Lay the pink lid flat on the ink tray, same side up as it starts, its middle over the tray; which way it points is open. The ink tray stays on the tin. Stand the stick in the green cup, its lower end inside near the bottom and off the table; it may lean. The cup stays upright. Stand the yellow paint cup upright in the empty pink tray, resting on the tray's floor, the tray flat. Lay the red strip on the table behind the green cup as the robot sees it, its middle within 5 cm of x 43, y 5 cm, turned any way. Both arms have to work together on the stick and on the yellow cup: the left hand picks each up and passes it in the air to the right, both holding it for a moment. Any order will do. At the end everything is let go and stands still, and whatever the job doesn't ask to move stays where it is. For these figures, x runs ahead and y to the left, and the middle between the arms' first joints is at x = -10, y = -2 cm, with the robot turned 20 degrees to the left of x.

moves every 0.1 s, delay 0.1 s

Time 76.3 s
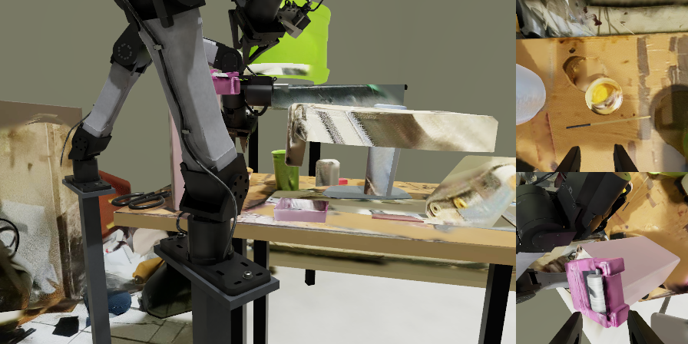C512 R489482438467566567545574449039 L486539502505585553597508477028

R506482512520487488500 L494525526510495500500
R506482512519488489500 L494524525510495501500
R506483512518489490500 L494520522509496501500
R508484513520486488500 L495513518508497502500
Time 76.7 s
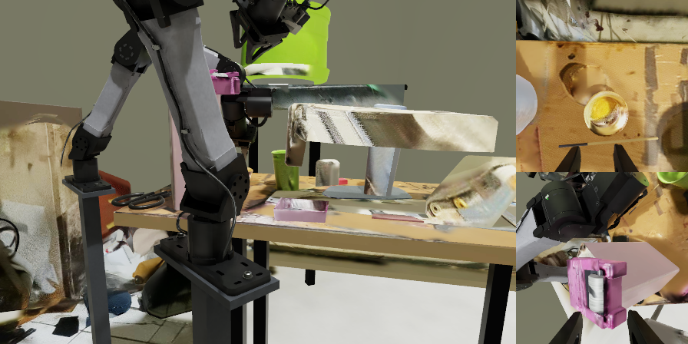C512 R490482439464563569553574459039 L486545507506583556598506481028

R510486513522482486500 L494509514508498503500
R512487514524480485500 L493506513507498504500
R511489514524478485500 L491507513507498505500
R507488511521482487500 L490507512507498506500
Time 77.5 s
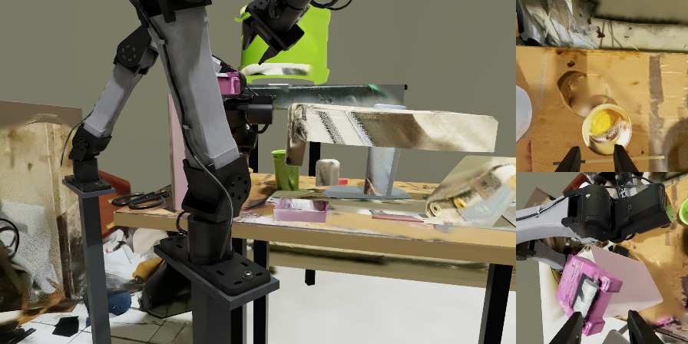C512 R495483441456554572573568493039 L486548510505580560598506483028

R500484506513492495500 L495499502
R499483505512494496500 L496499500
R500483505511496497500 L498498499
R501484506510497497500 L499498499
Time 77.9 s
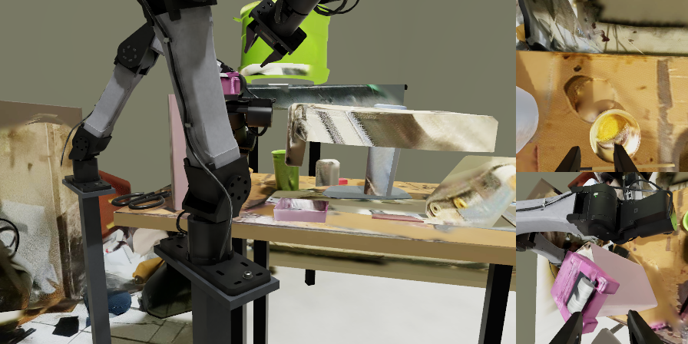C512 R496483442453552571575566501039 L484549511503578562598509484028

R502485505508498498500 L500498499
R502488504506499498500 L500498499
R502493503504499499500 L501498499
R502498502 L501499499
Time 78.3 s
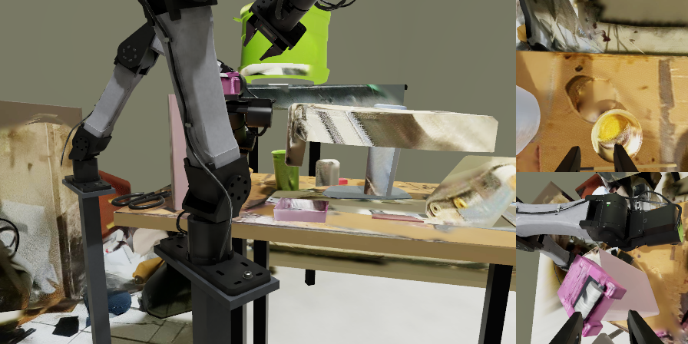C512 R495479443452548573576565508039 L484549511503578562598509484028

R502500502 L501498499
R502500501 L501498499
L501498499
hold
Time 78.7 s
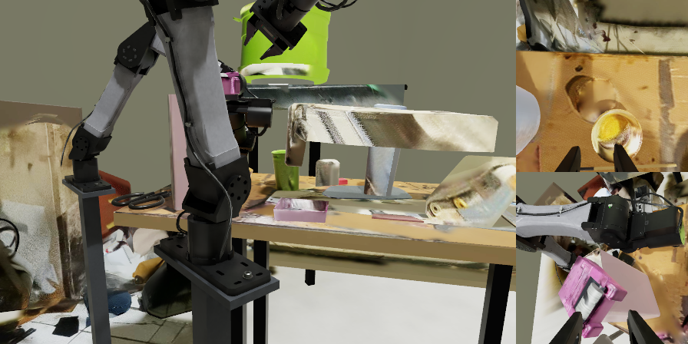C512 R496479443451547574576565508039 L484549511503578562598509484028

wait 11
L500503502
L499507505
L498510507
L499511508
L502507506
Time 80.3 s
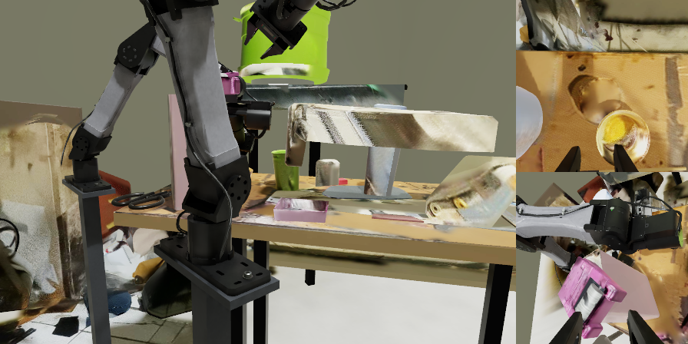C512 R496479443452547574576565509039 L482550512501578562598512483028

L504506505500499497500
L504506505500499497500
L503508506
L502509506
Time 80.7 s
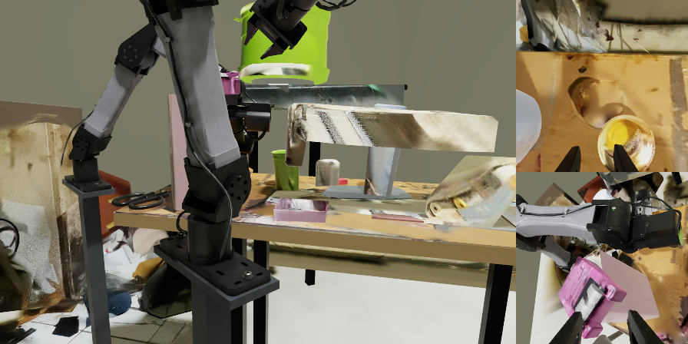C512 R496479443452547574576565509039 L482551513502578562598511483028

L502509505
L503508504
L503507503
L503506503
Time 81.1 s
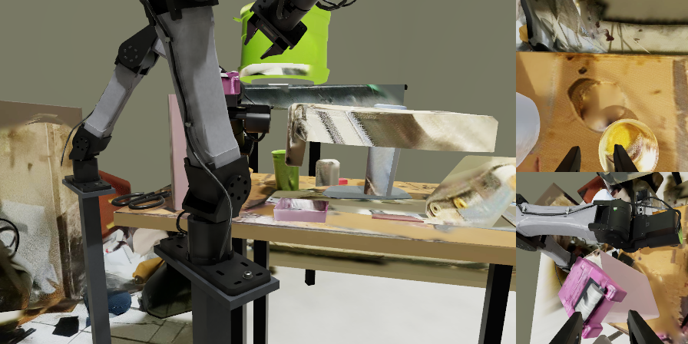C512 R496479443452547574576565509039 L482552513502578562598511484028

L502506503
L502506503
L502506503
L502505503
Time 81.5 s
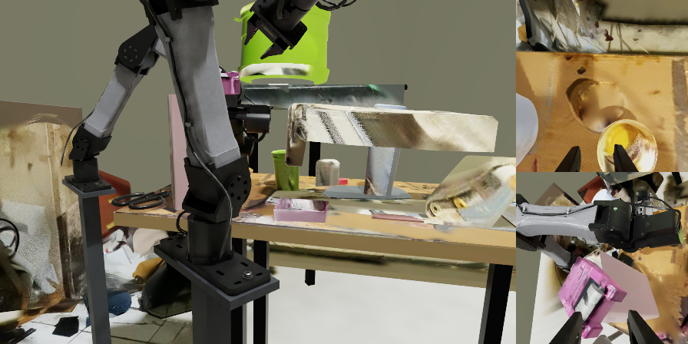C512 R496479443452547574576565509039 L483553514502578562598510484028

L501504502
L501503501
L500503500
hold
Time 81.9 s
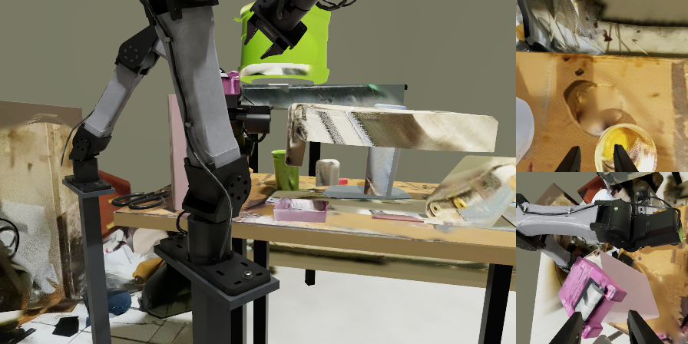C512 R496479443452547574576565508039 L483553514503579562598509484028

hold
L499502500
hold
L499502500
L499502500
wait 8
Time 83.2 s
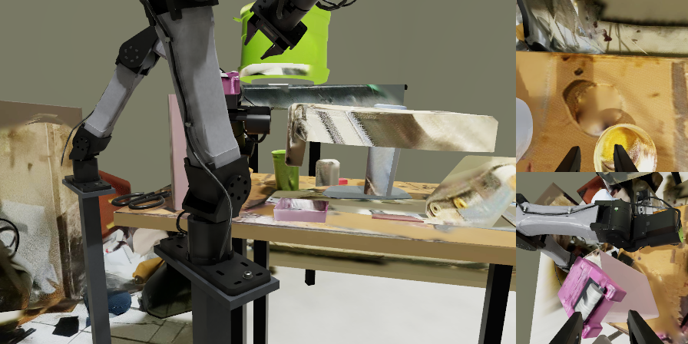C512 R496479443452547574576564508039 L483554514503579562598509484028

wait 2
L500499500500500500495
L500499500500500500495
L499499500500500500492
L500499500500500500492
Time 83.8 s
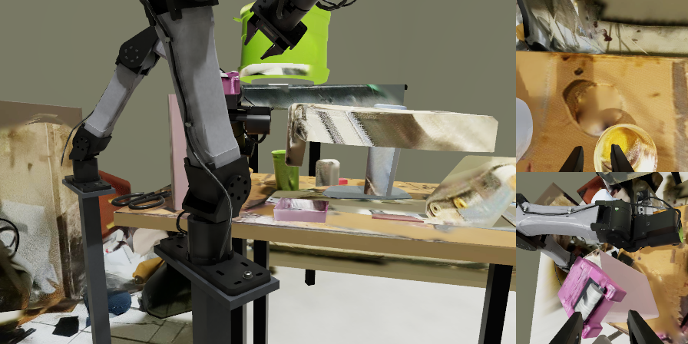C512 R496479443452547574576564508039 L483554514503579562598509484022

L500499501500500500492
L500500500500500500492
L499499500500500500494
L500499500500500500495
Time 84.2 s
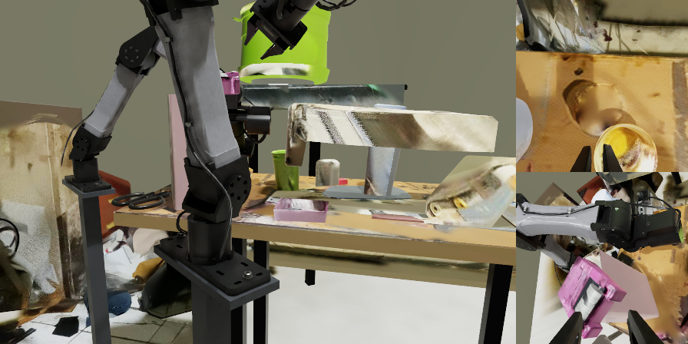C512 R496479443452547574576564508039 L483554514503579562598509484010

L500500500500500500495
L500500500500500500495
L500500500500500500495
L500500500
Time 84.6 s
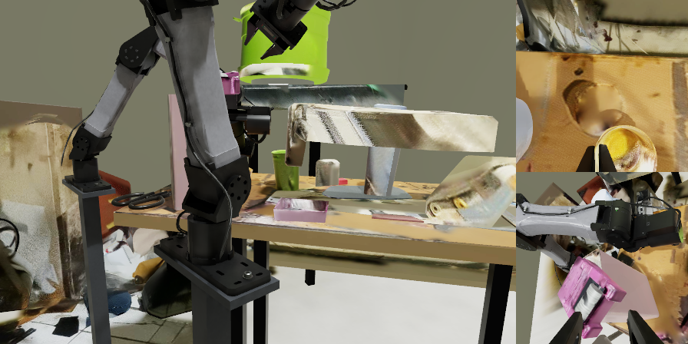C512 R496479443452547574576564508039 L483554514503578562598509484005

L500500500500500500506
L500495499
L500492497
L500489496
L501489496
L503486496
L505484495
L505483494
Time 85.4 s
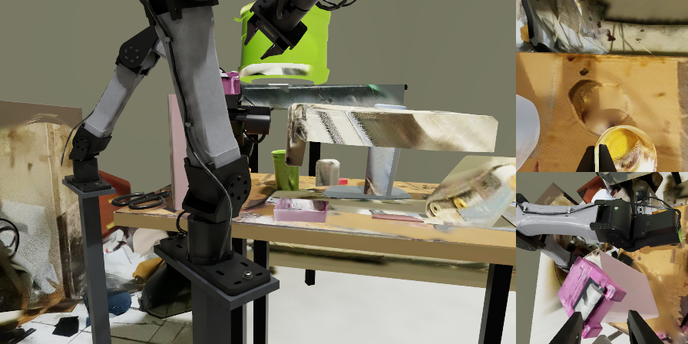C512 R496479443452547574576564508039 L482553514501578562598511484005

L505483493
L505485493
L505487494500500497500
L505489495500500497500
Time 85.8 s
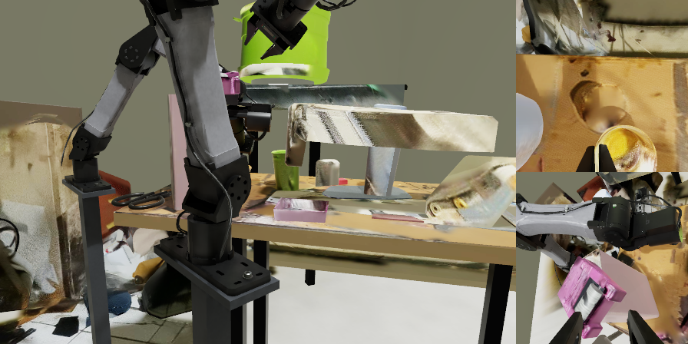C512 R496479443452547574576564508039 L482551514500578562598512484005

L505490495500500496500
L505490495500500496500
L505490495500500496500
L505490496500500496500
L504490498500500497500
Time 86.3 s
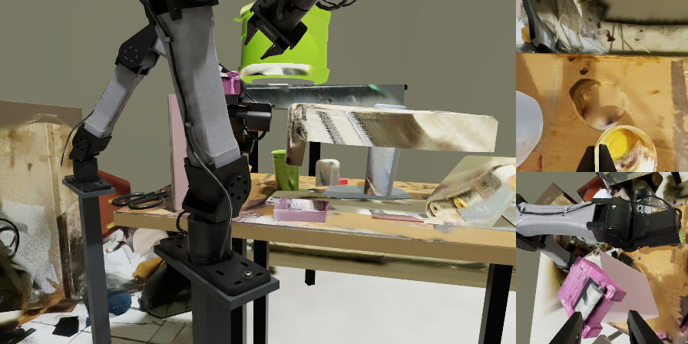C512 R496479443452547574576564508039 L483551513501578562598512484005

L502492500
L501493500
L500494500
L500495500
